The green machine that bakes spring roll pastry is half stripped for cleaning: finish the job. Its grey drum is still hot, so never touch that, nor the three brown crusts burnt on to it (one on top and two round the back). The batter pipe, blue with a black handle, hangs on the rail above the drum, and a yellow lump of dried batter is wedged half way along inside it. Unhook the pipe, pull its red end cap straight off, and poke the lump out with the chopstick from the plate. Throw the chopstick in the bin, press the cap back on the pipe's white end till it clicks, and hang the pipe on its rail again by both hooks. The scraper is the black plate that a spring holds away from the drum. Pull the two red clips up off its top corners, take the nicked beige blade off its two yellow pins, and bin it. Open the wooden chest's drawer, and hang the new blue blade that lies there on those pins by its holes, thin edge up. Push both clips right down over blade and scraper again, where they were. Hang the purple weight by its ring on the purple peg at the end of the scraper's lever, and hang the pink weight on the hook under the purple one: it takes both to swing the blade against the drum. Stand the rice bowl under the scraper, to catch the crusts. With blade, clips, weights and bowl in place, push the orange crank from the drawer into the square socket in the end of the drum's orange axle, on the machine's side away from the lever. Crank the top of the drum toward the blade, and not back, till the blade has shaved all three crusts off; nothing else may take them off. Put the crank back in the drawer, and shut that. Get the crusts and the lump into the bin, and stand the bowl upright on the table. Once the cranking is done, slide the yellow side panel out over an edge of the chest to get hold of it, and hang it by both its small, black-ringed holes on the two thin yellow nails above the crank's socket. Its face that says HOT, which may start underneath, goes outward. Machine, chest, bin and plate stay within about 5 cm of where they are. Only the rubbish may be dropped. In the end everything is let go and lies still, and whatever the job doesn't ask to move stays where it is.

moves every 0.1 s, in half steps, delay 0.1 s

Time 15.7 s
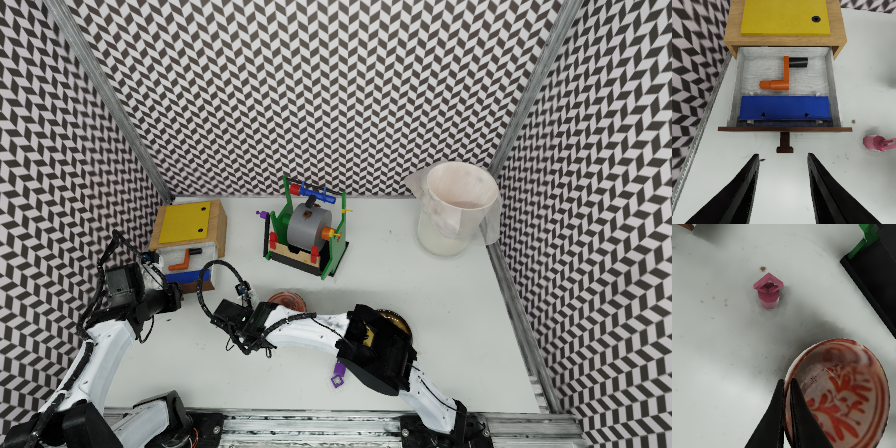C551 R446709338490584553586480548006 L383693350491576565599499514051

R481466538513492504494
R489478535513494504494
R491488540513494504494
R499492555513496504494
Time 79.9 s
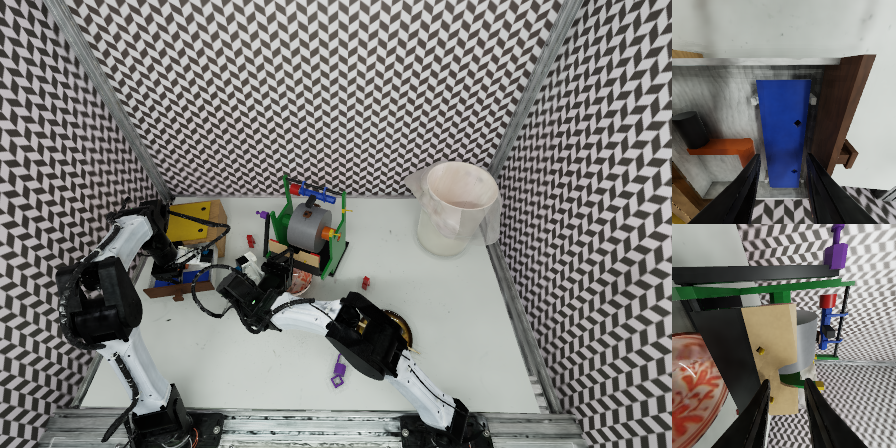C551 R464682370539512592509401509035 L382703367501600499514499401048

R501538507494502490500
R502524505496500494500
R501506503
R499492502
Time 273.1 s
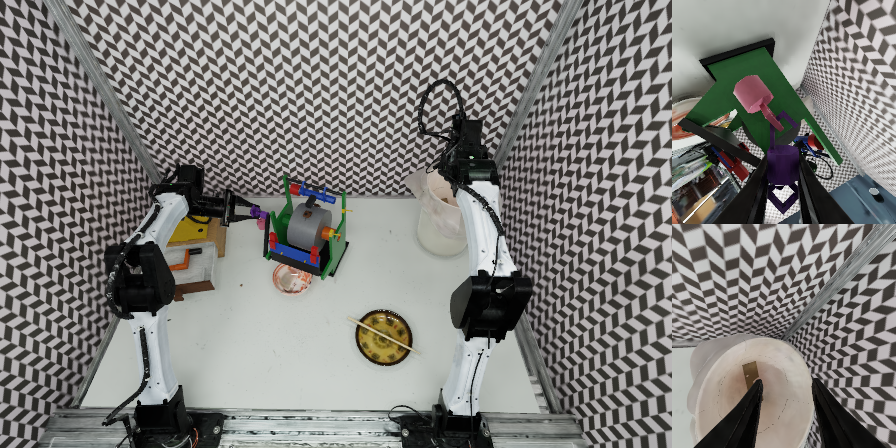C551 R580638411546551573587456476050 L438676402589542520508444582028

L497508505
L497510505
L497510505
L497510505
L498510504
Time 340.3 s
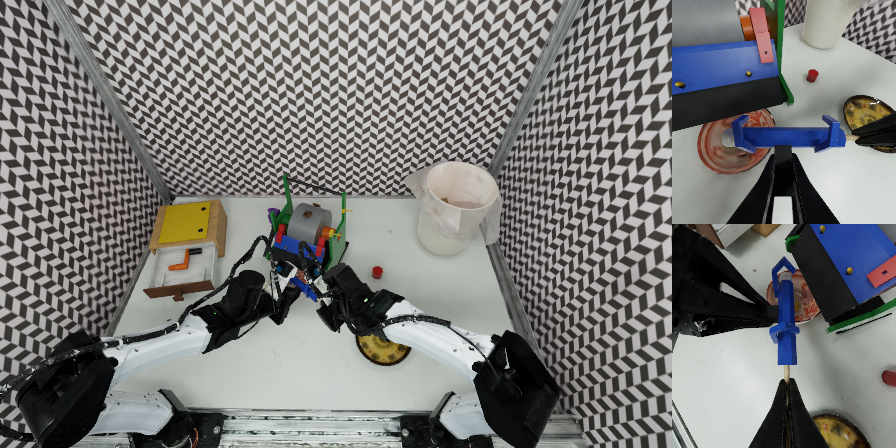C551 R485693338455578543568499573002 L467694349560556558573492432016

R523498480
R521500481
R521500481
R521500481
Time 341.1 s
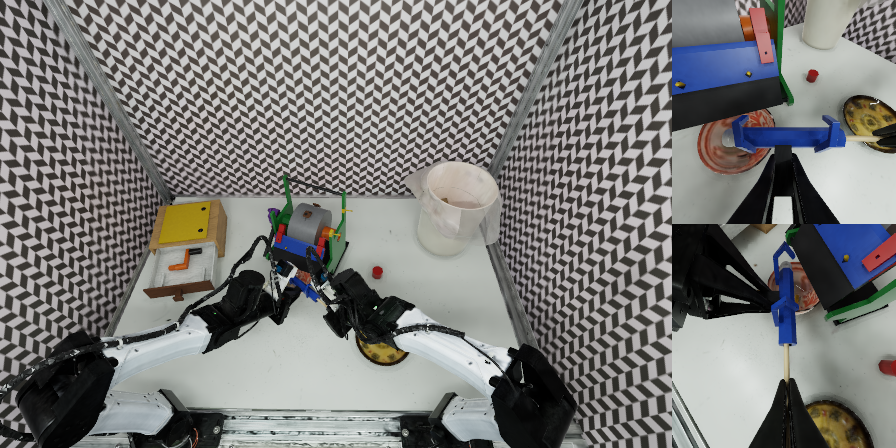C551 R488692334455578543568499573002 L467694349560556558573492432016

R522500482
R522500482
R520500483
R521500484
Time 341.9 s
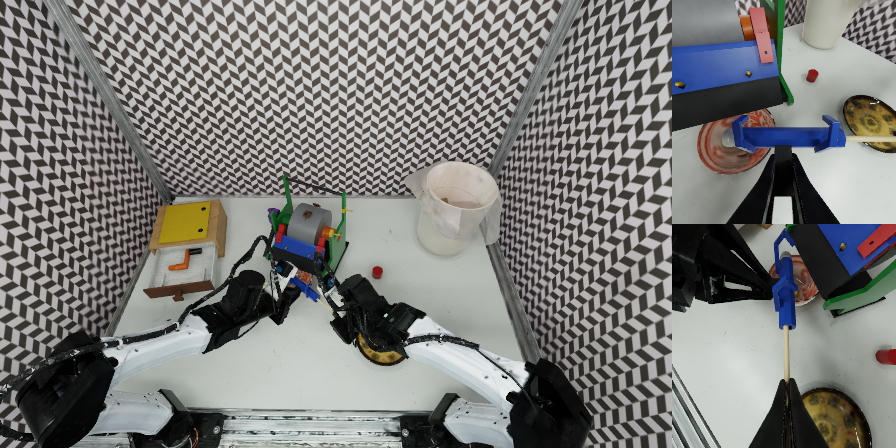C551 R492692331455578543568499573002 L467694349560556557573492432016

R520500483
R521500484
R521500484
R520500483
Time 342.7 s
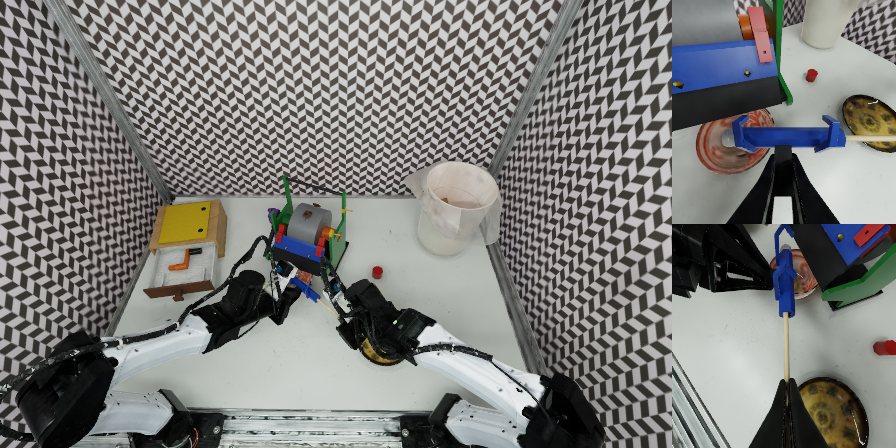C551 R495691328455578543568498573002 L467694349560556557573492432016

R507502495
R504502496
hold
hold
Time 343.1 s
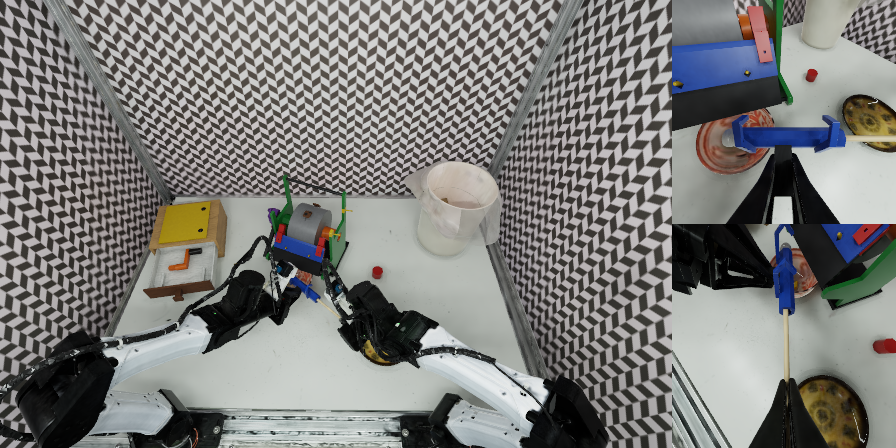C551 R496691327455578544568498573002 L467694349560556557573492432016

hold
hold
R520498483
R538496465
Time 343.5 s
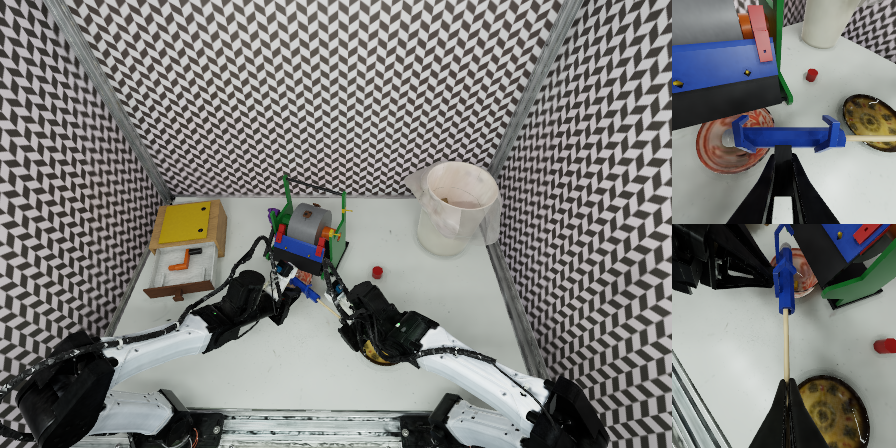C551 R496691327455578544568499573002 L467695349560556557573492432016

R554494451
R557492444
R556486445
R557482444
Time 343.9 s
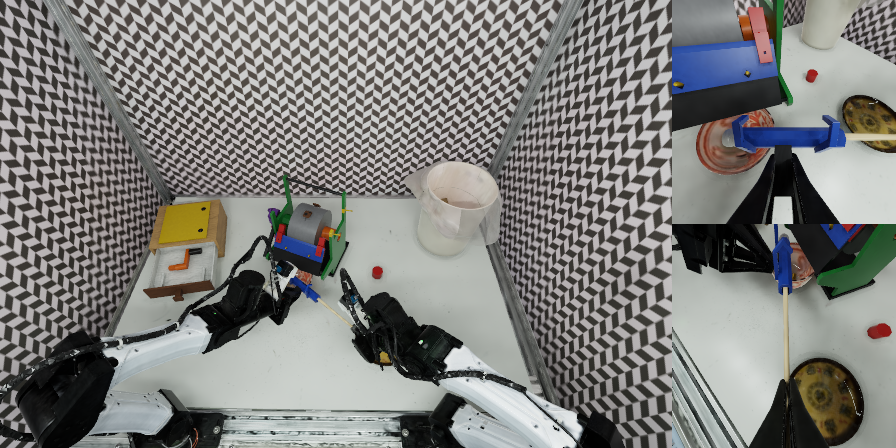C551 R504690320454576545569499573002 L467694349560556557573491432016

R555462467502496492498
R553448488504496488498
R547448499502496483498
R546452516506494479498
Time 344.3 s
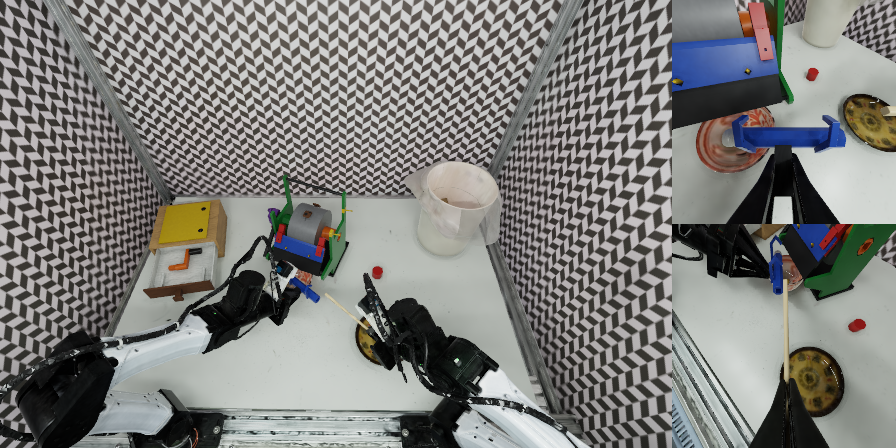C551 R513679318454572551570495571002 L467695349559557557573491432016

R550464525509492473498
R555468537513492470498
R538478526508490475498
R535472529510488476498 L504494500509504504490
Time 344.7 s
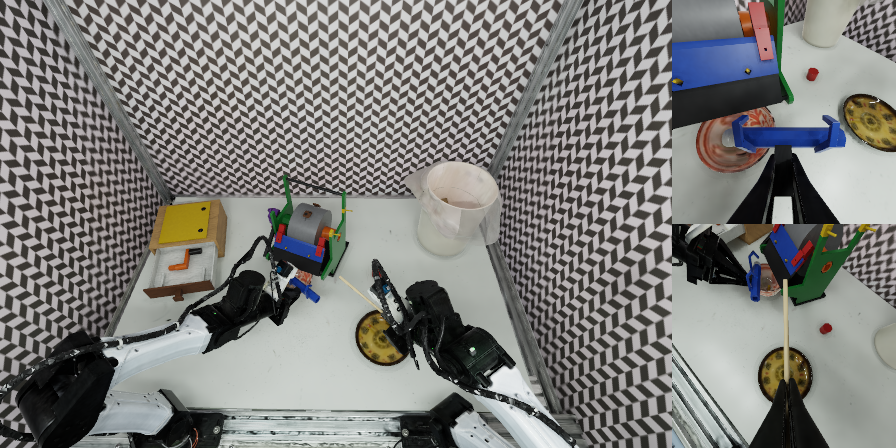C551 R521673324461572557571484569002 L467695349559557557573491432016

R537466534511488474498 L506490501517508511490
R545458545513490473498 L507486499521510515490
R535468533509492478498 L506486501520510514490
R531468531510490476498 L505482503521510515490
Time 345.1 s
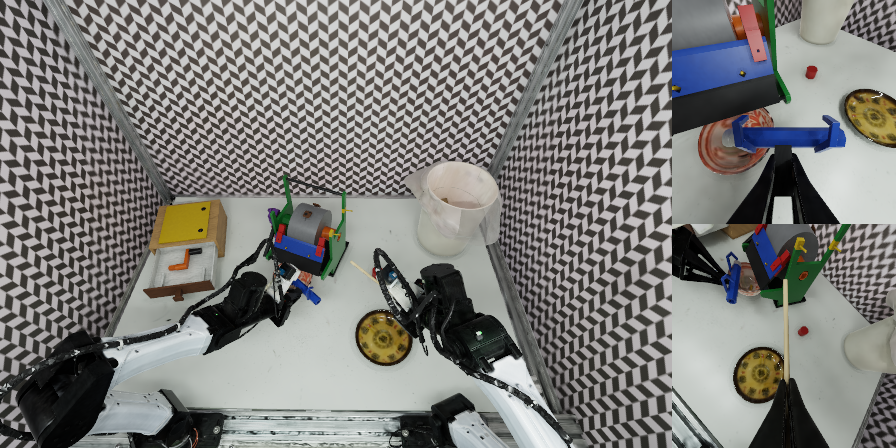C551 R528667331469571563568471567002 L468695348558557558571499429016

R537466534509490473498 L504478504523510516490
R545456545512492472498 L507476504527512518490
R536466536509494478498 L507474504522508513490
R532468534505492476498 L508472506524510514490
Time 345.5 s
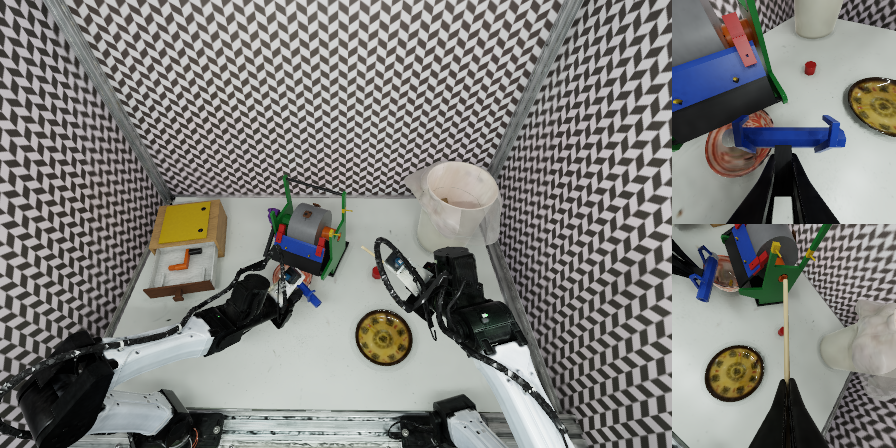C551 R535661338476569568564458565002 L468695348557557559566511426016

R534466539506492474498 L508468506526510515490
R544452551509494469498 L510464507529512519490
R537466538506496474498 L510464507525508513490
R537468538505496473498 L509460509527508513490
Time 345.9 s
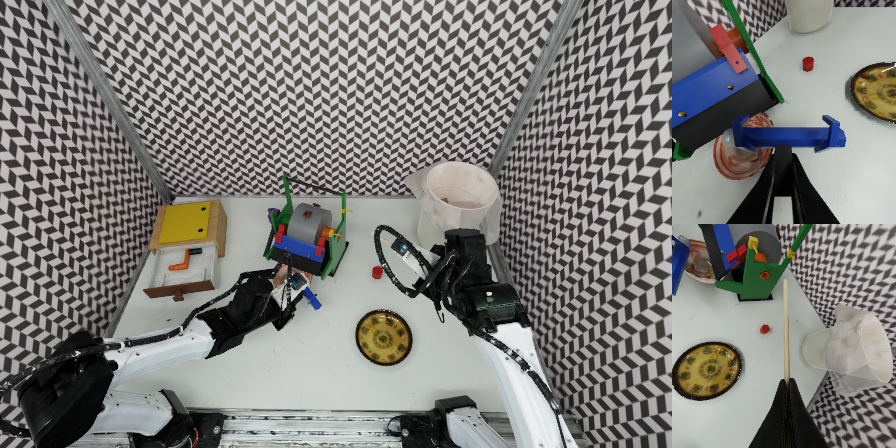C551 R540655346483568571557448563002 L469695347554557561560524424016

R544466542504498470498 L508458511529510514490
R554456554505500467498 L511454510530512515490
R540470540503500472498 L511454510526510511490
R541472539501500471498 L513452511528510512490
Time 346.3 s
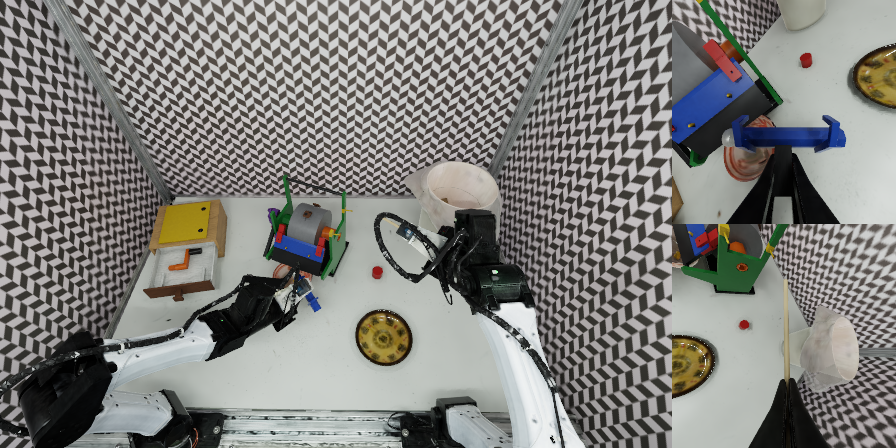C551 R547648353491566575550438560002 L469694347552557564553537423016

R544468542502500470498 L514452512530510513490
R555456555502502465498 L515450510531510513490
R545472540498502472498 L513452511527508509490
R543474539496502471498 L513450511527508509490
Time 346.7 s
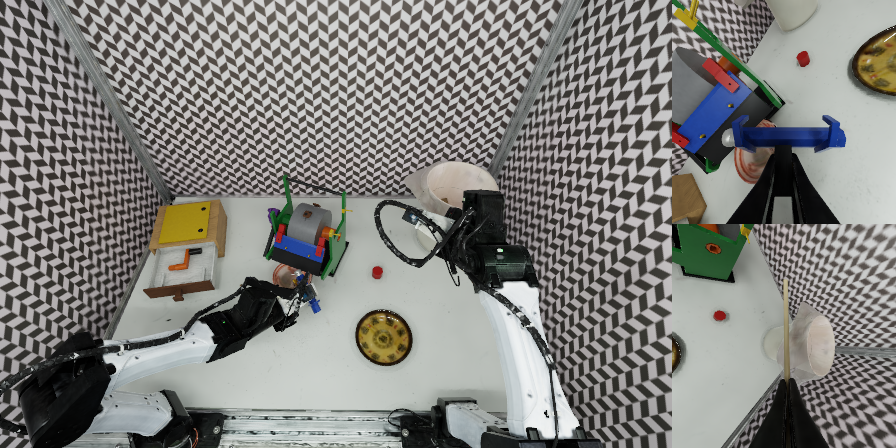C551 R553641361500563578541429557002 L470693346551556566544549425016

R546474541496504469498 L513448513529510510490
R555464552496504464498 L517444511532512512490
R546476539495504470498 L516446513529510505490
R546480537490504470498 L516446513530510506490
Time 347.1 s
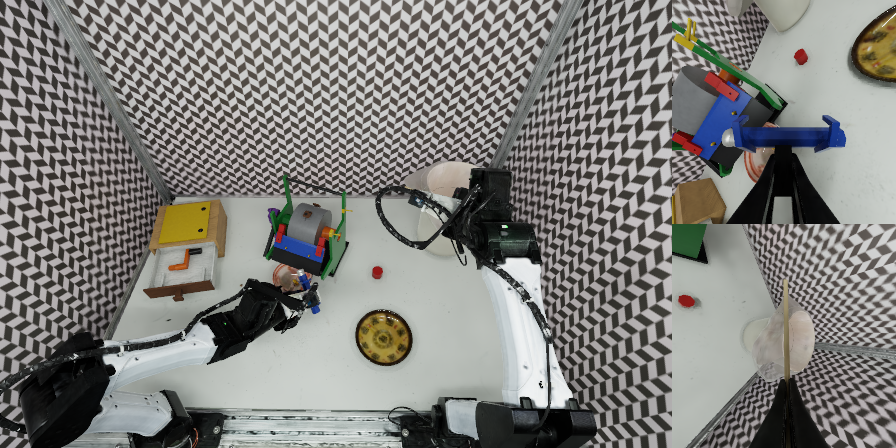C551 R560634369509560580532422554002 L471692346550555568534559427016

R550480539489506468498 L516444513531510509490
R557468551489506463498 L516446508532512512490
R546486537488506471498 L514450507528508507490
R548498538484504470498 L513448509530508508490
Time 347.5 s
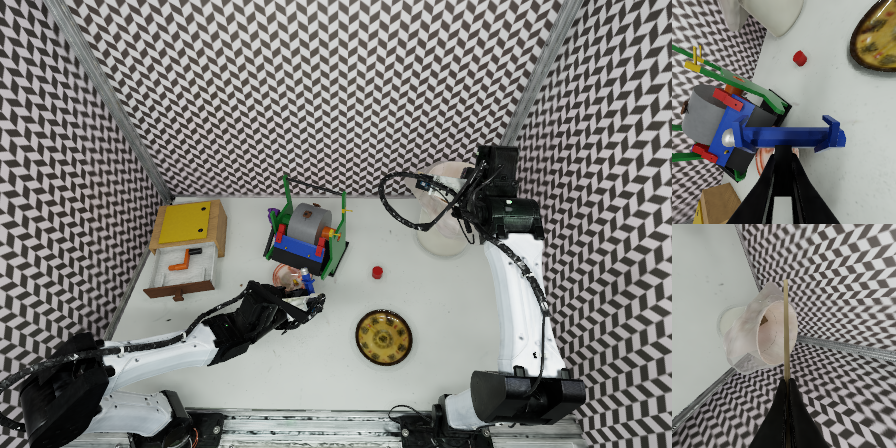C551 R567627377519557580521418553002 L472690346549552570524569432016

R554504540481504466498 L515446510530510511490
R560500550482504464498 L513448509532512512490
R565512557479502461498 L516446508533514514490
R564524559474498458498 L516444508537514516490
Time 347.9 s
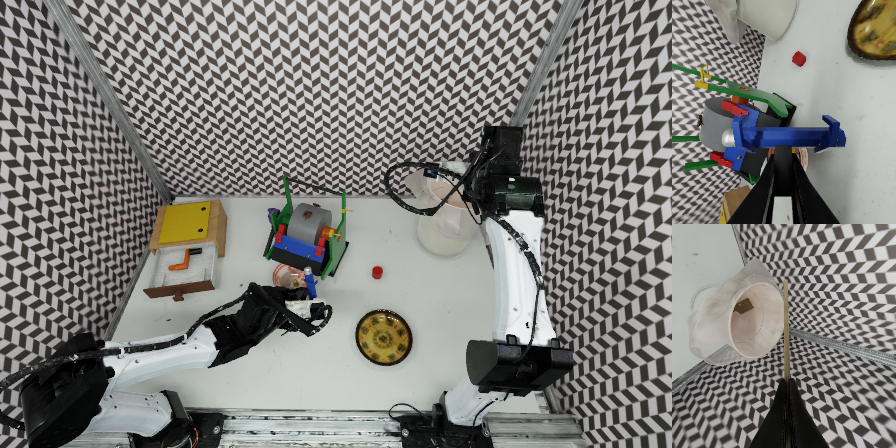C551 R575623384529555579510417554002 L473688346549549572513578439016

R559528552474498462498 L514448507535512515490
R560534555472496462498 L514446507535514515490
R559538552471496463498 L514448507535514515490
R555536547473496464498 L513450506533512514490
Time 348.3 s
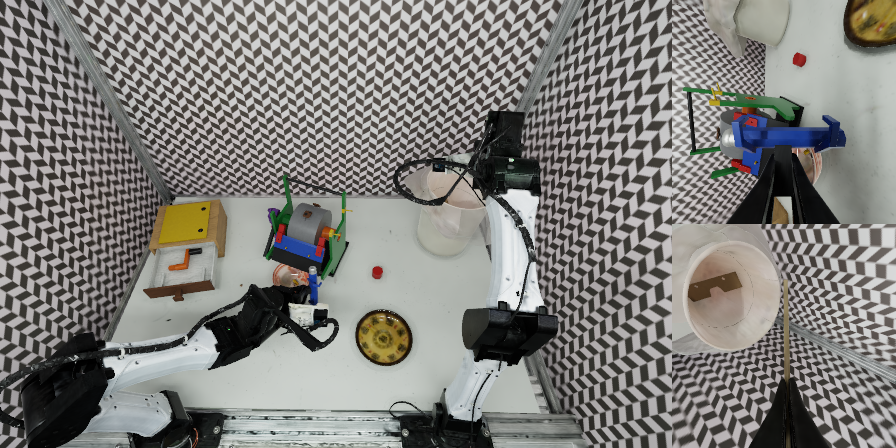C551 R584624394537554576494420560002 L474686347549545574498586449016

R538552528477498475498 L516450504537514516490
R520564510479498485498 L516450504541516521490
R508552502484500492498 L512456504533512514490
R505530498495500493498 L507466504523508507490
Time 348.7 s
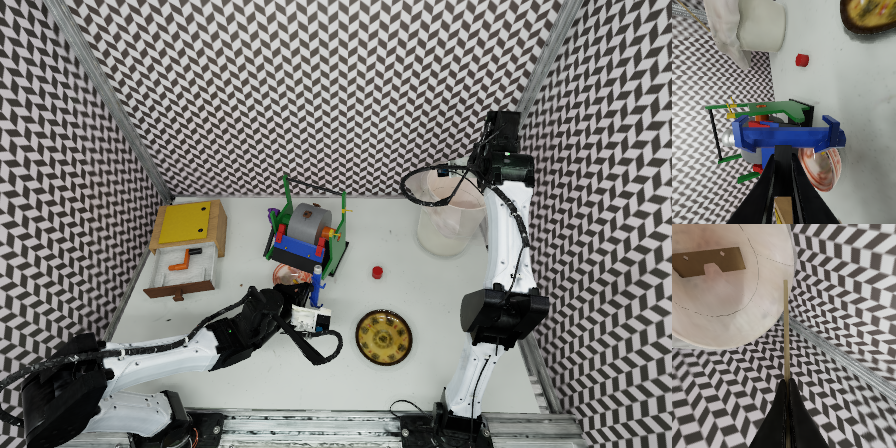C551 R589632400541558571484428568002 L476682347551540576484592463016

R504508496503502495498 L503474504513504502490
R504510493503502495498 L502480501508502497490
R504506496503502495498 L502482501504500496490
R504506496 L502482501504500496490
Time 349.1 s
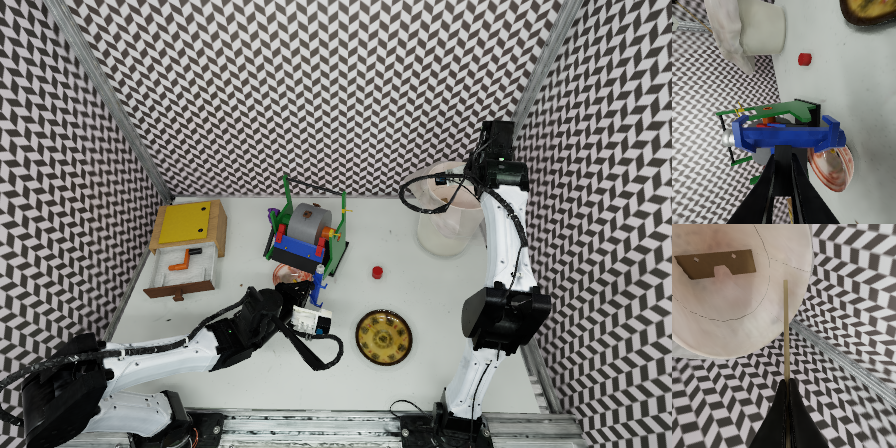C551 R589637400541558570483430569002 L477680347551537577479593469016

R504506496 L500482500503500495490
R503506495 L500484500503500495490
R503506495 L500488500
R504502493 L502494501
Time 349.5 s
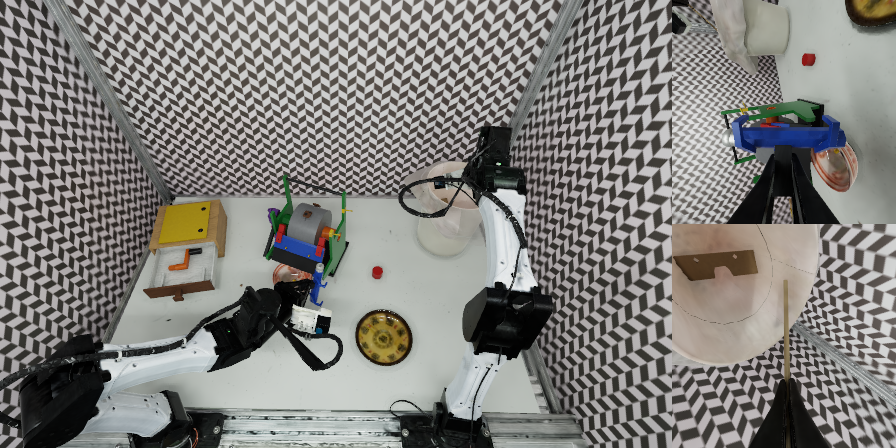C551 R589640400541558570483429569002 L477678347552535578481594470016

R504496493
R504492493
R502490492
R503492490
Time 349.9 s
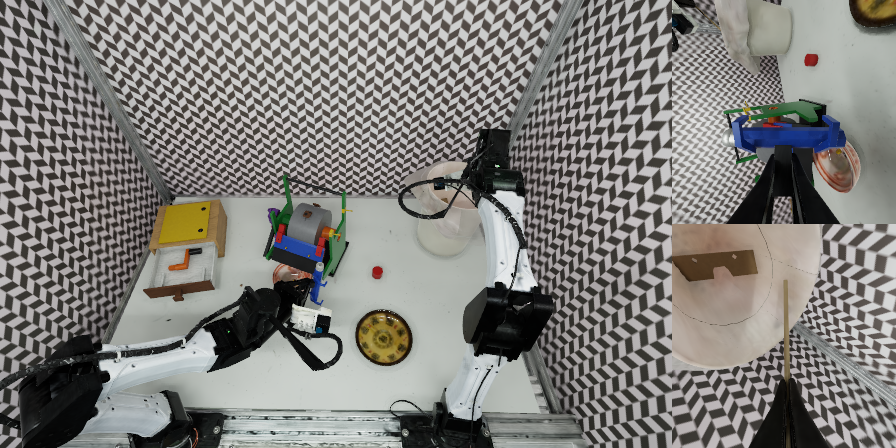C551 R589641400542557571483429568002 L477678347552534578482594471016

R503494490
R502494492
R501498494
R499504497
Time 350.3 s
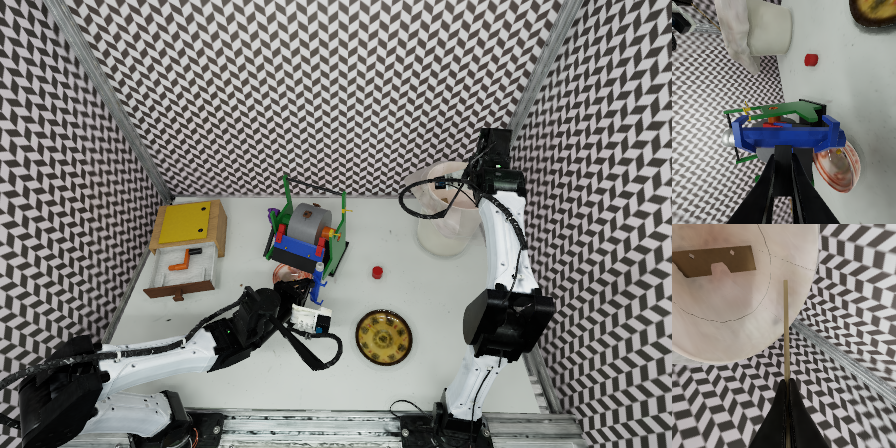C551 R589639400543556571482428568002 L477678347552534578482594471016

R499506497
R499506497
R498504499
R498504499
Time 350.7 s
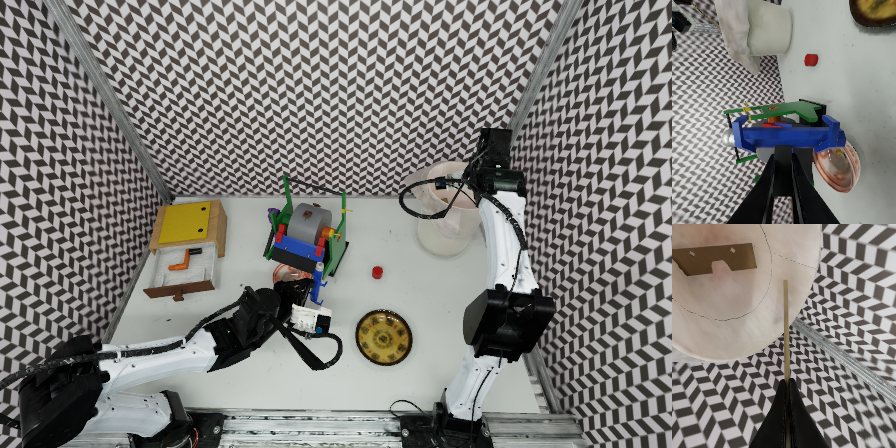C551 R590639399544556570482429568002 L477678347552534578482594471016

hold
hold
R499500502502500501540
R499500502502500501540
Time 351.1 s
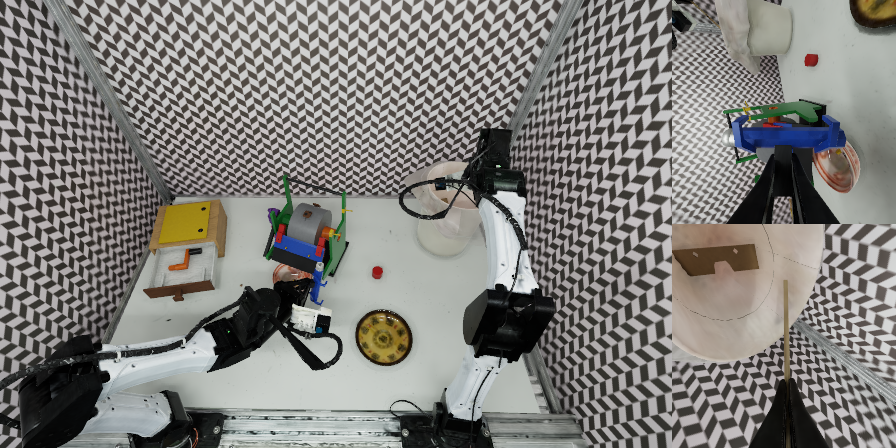C551 R590640399544557570483429569008 L477678347552534578482594471016

R499500502502500501536
R499500502502500501511
R499500502502500501506
hold
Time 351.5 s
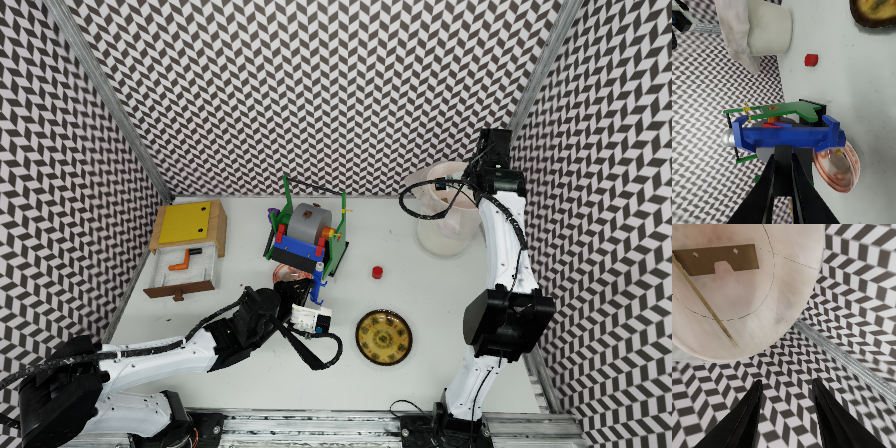C551 R590640399544557570483429569051 L477678347552534578482594471016

hold
R499496502
R500494500
hold
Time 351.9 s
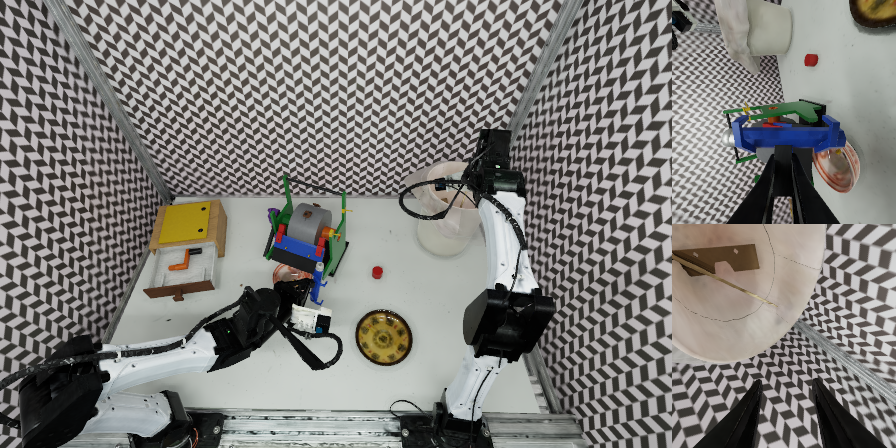C551 R590640399544557570483429569051 L477678347552535578482594471016

hold
hold
hold
hold
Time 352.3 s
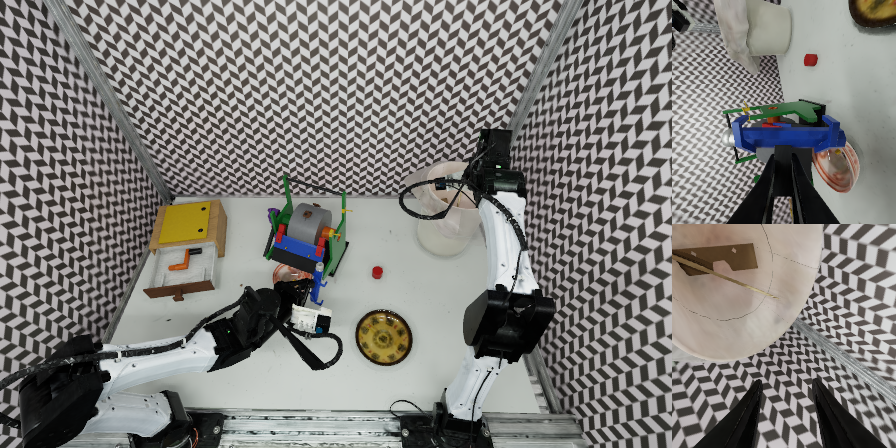C551 R590639399544556570482429568051 L477678347552535578482594470016

R483472480500502504500
R468444462501504507500
R451452451503512521500
R435474452506520532500
R431520454504526542500
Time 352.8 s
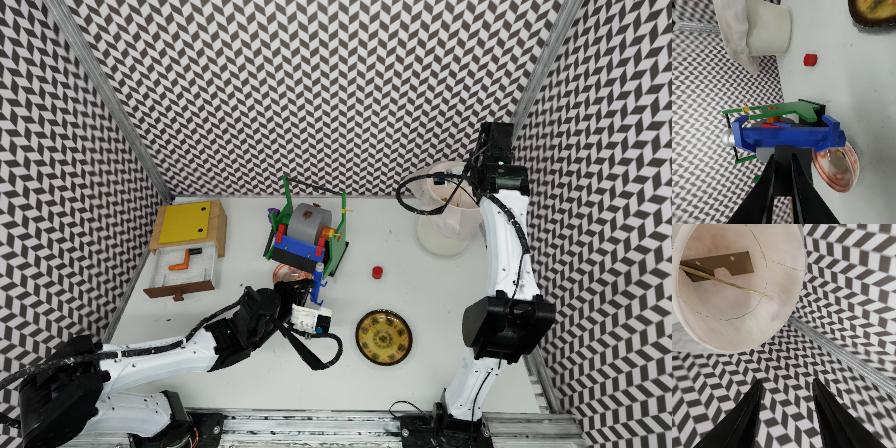C551 R585633396542557571488426566051 L477678347552535578482594470016

R438550462503530548500
R445578468500534549500
R445584470502534550500
R462558481503528535500
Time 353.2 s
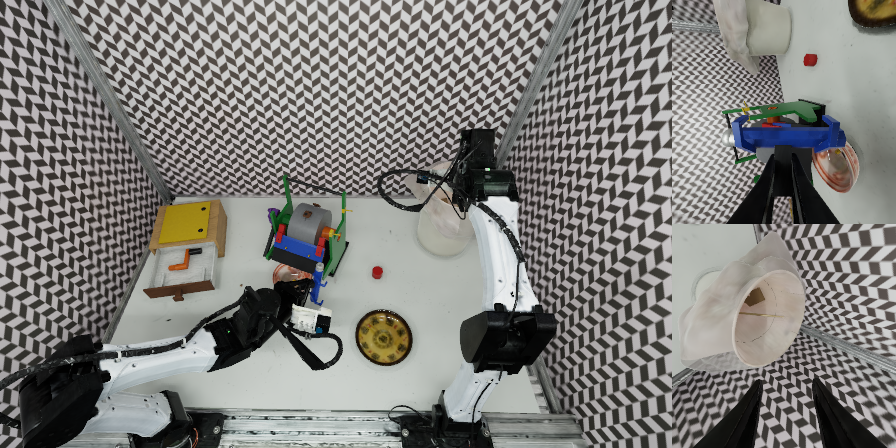C551 R574639390537564568513424564051 L477678347552535578482594470016

R462548486508526533500
R462546490512526535500
R466546487509524531500
R458550490511524532500
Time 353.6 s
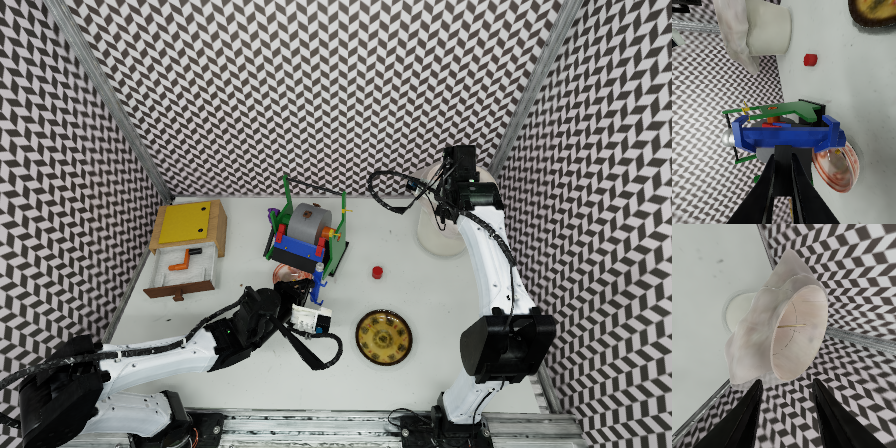C551 R568649386533569564533428561051 L477678347552535578482594470016

R454554493513524536500
R457550492511520532500
R455550495512522535500
R450550497512524538500
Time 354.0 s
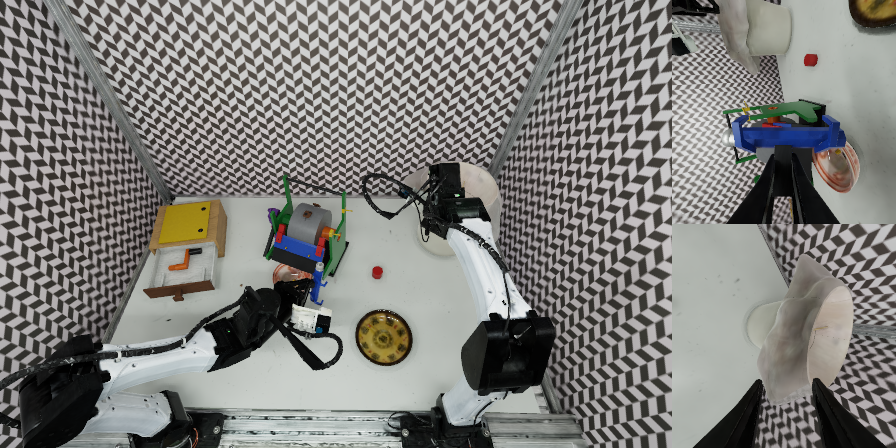C551 R562659383529572562550433555051 L477678347552535578482594470016

R454546497512520533500
R452552494512522535500
R449554495512524538500
R455544495512520533500
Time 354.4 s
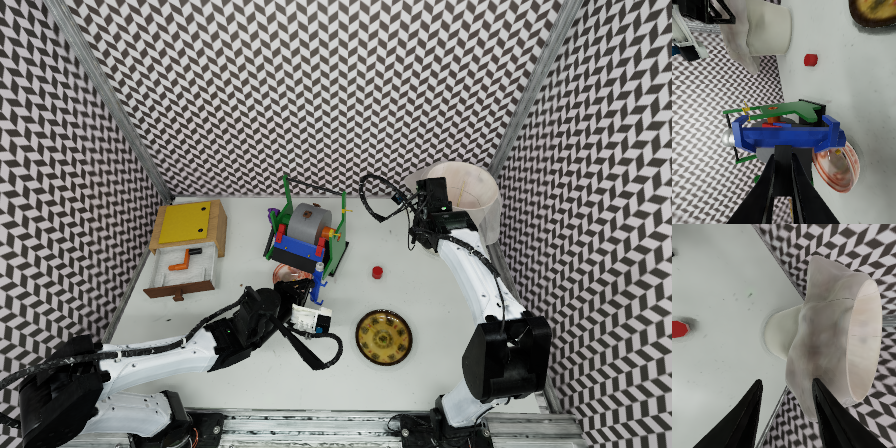C551 R555668381525574562565440546051 L477678347552535578482594470016

R453548496512522535500
R450550497514524538500
R454544497512520535500
R451550495511520537500
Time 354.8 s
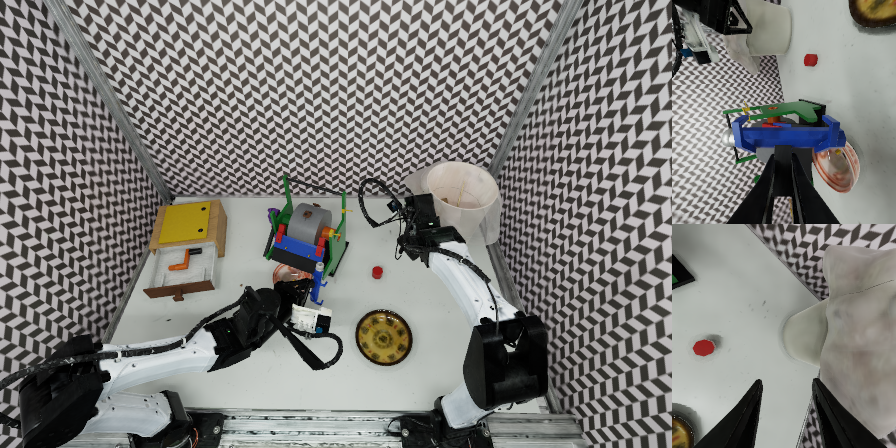C551 R547679378519576562579451536051 L477678347552535578482594470016

R450550497514524538500
R454544497512520535500
R450548497511522537500
R448548501514524538500
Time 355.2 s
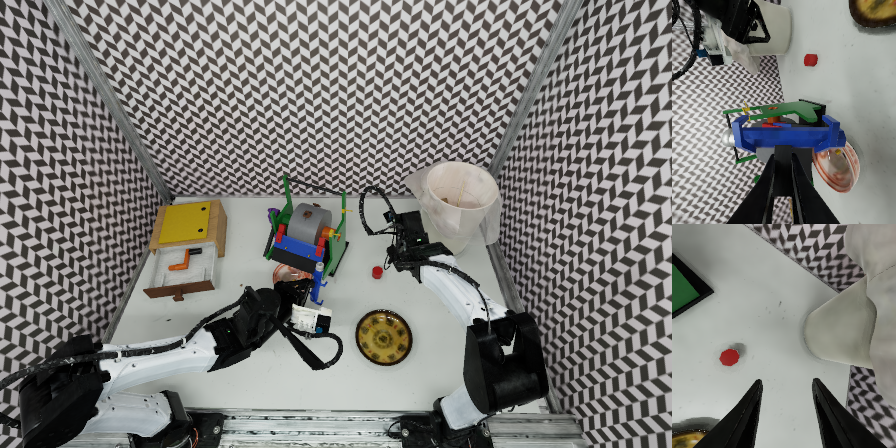C551 R542687375514576563588462527051 L477678347552535578482594470016

R453546499512520533500
R451552495512520535500
R453546501512520535500
R454548502510520534500
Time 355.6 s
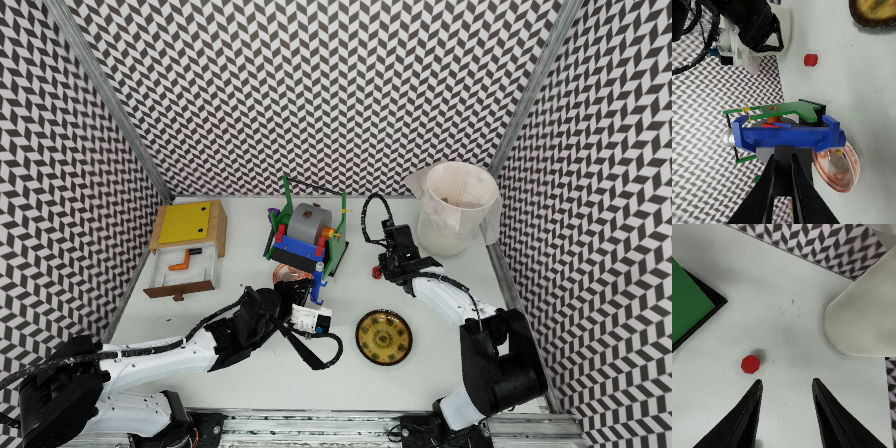C551 R534696373507575566596477515051 L477678347552535578482594470016

R466536505507516526500
R472536506505514521500
R476538504503512517500
R474544498501510516500
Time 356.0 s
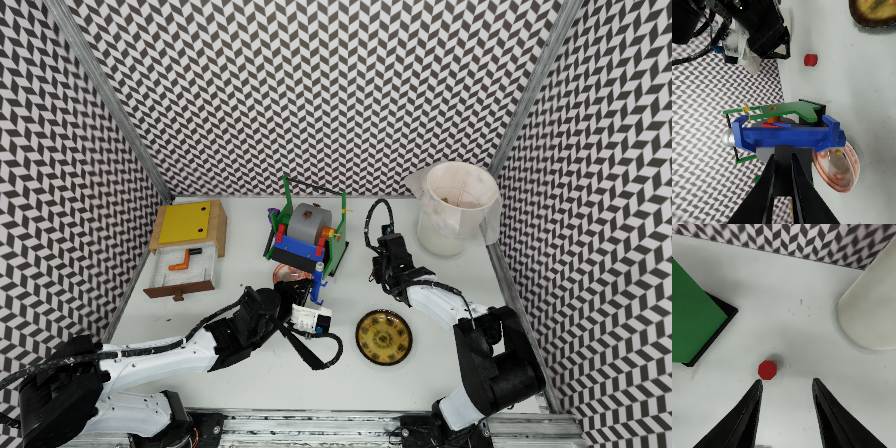C551 R530699373503572569599488508051 L477678347552535578482594470016

R477544497498508513500
R482540500499508511500
R484534501498506508500
R485534499498506508500
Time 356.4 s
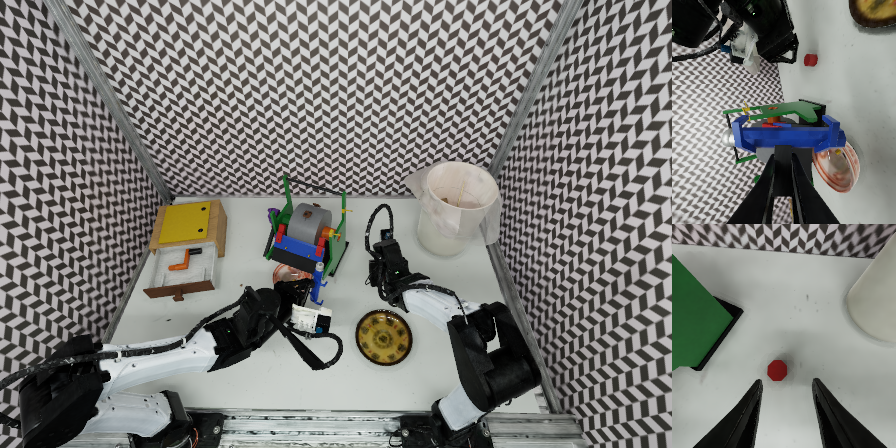C551 R527702372501571570600495504051 L477678347552535578482594470016

R486536497499506506500
R487538496497506505500
R490534497496504503500
R496526500
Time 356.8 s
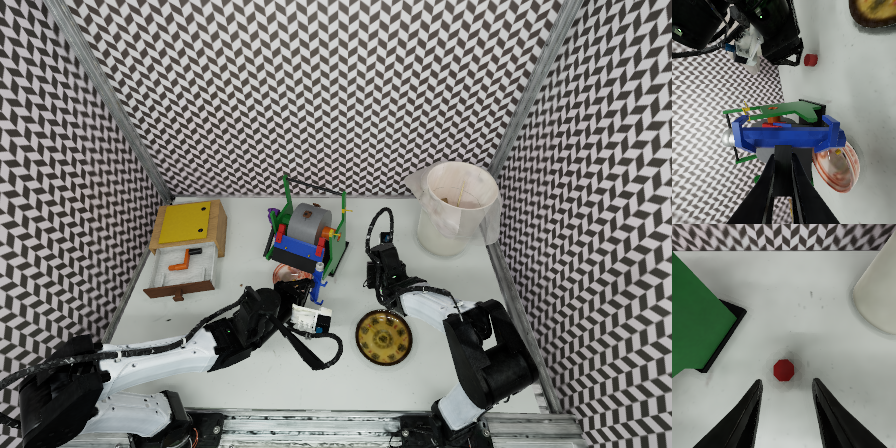C551 R525705372499570571600500501051 L477678347552535578482594470016

R497522501
R498524499
R499524497496500496500
R499526497494500495500
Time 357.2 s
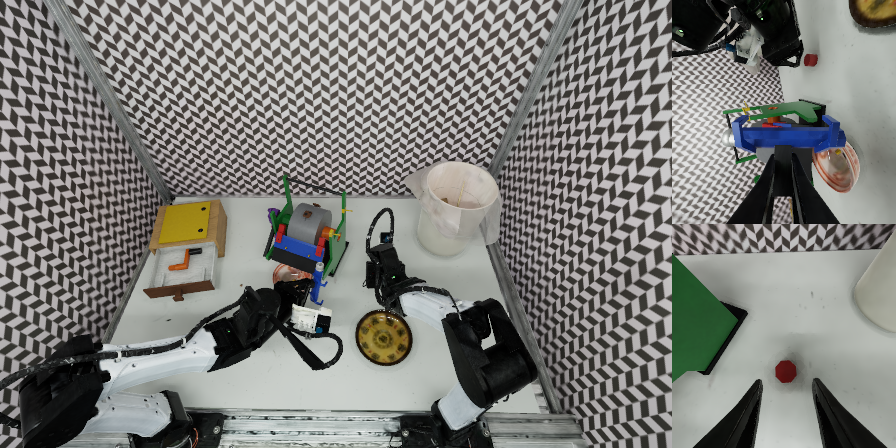C551 R525704372499570572600501501051 L477678347552535578482594470016

R502522496496500496500
R503514499
R503504499
hold
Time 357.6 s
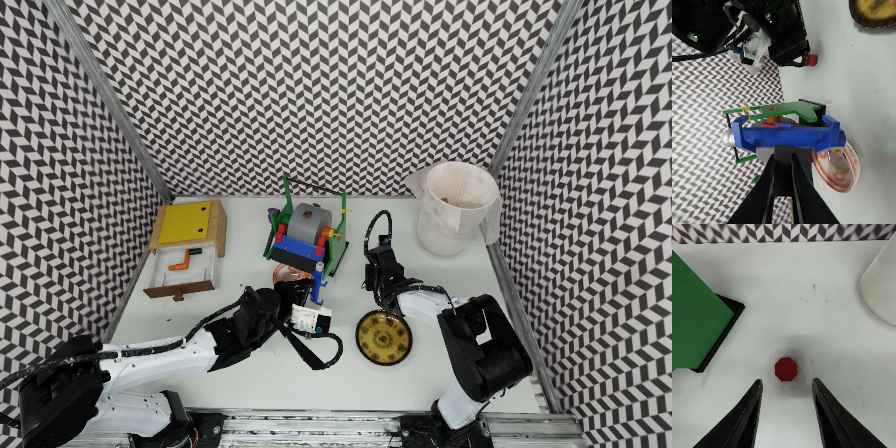C551 R524707372500572570600500501051 L477678347552535578482594470016

hold
hold
hold
R499518506498496499500
R496534512498492499500
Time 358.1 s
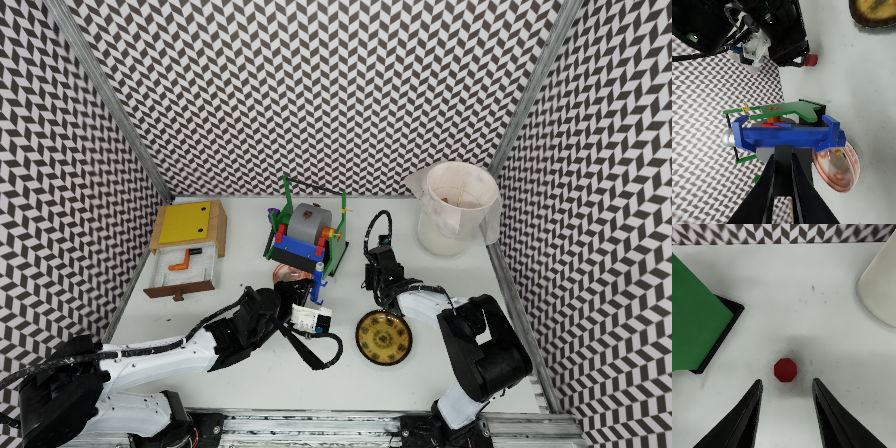C551 R525707372500571570600499500051 L477678347552535578482594470016

R496544516498492499500
R496540516500492500500
R496526518503494504500
R496510516504494504500
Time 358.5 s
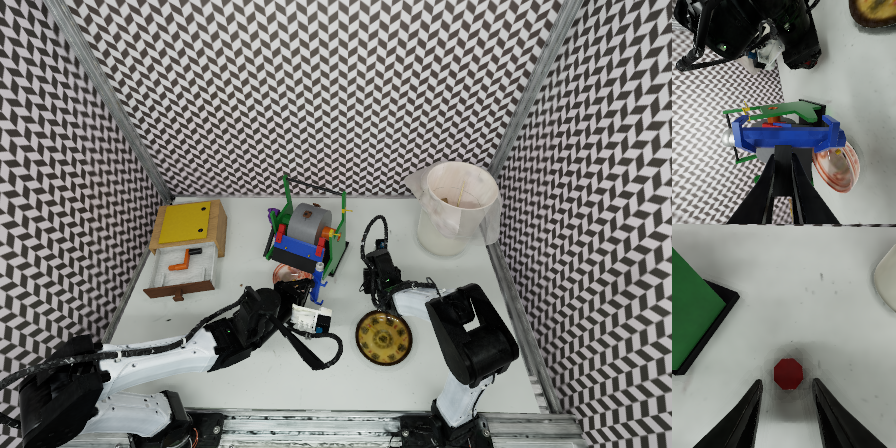C551 R524715373500573569600498503051 L477678347552535578482594470016

R498506517503496504500
R499508515
R500514513
R499512515
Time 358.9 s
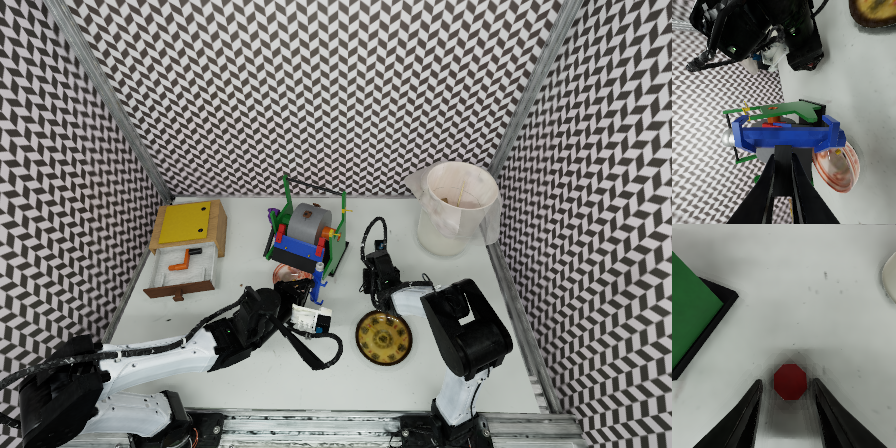C551 R523717374499572569600498503051 L477678347552535578482594470016

R498508517
R498506517
R498500517
R497496514
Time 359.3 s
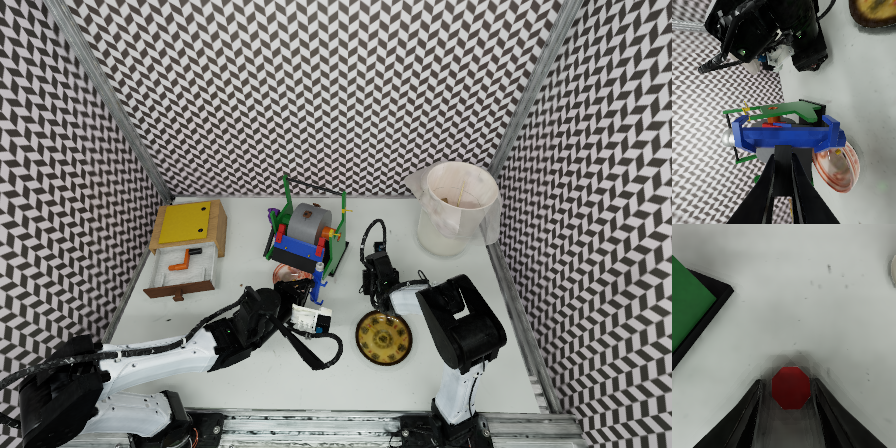C551 R523720375499572569600498503051 L477678347552535578482594470016

R499496511
R500496509
R500496509
R500496509
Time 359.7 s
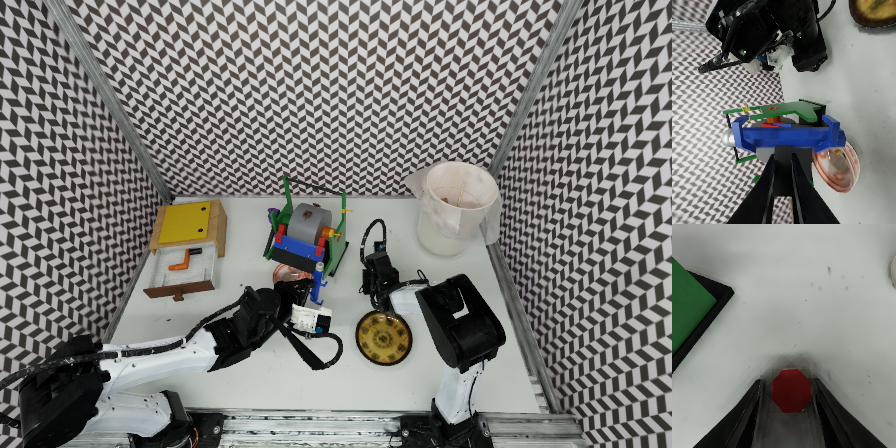C551 R523720375498572569600499504051 L477678347552535578482594470016

R500496509
R498496508
R498496504
R497498501
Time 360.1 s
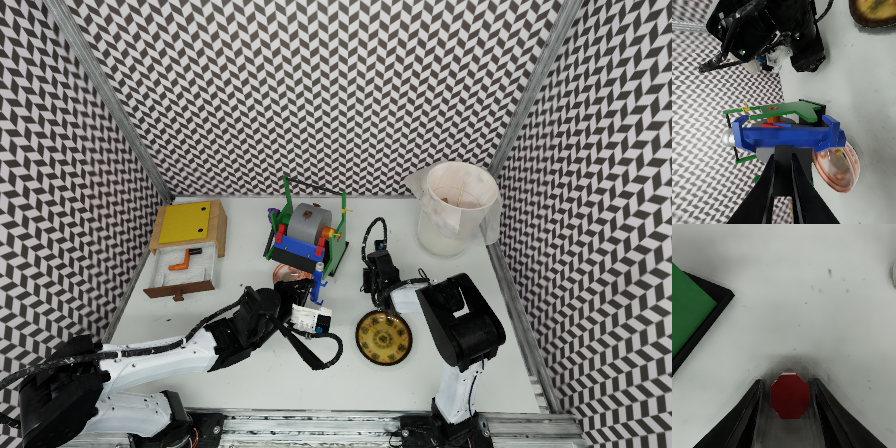C551 R523719376497572570600499505051 L477678347552535578482594470016

hold
R501500498500500500460
R501500498500500500460
R501500498500500500466
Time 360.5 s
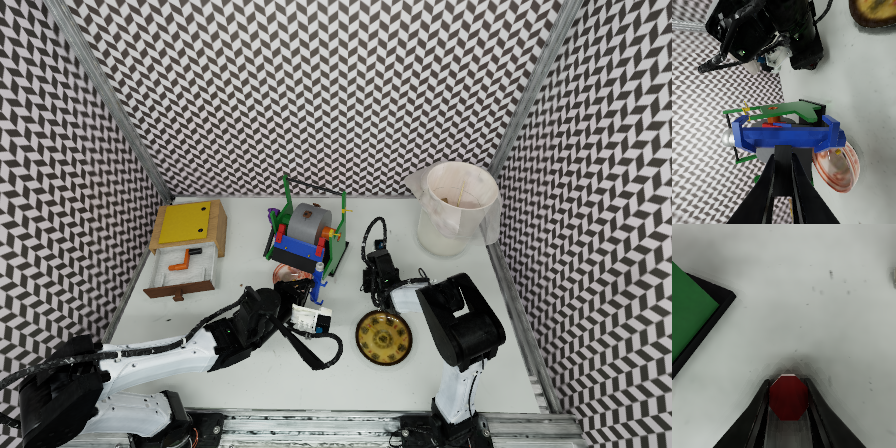C551 R523719377497572570600499505032 L477678347552535578482594470016

R501502498500500500470
R501502498500500500470
R501502498500500500470
R499472497
R499444497
R486408488501496503490
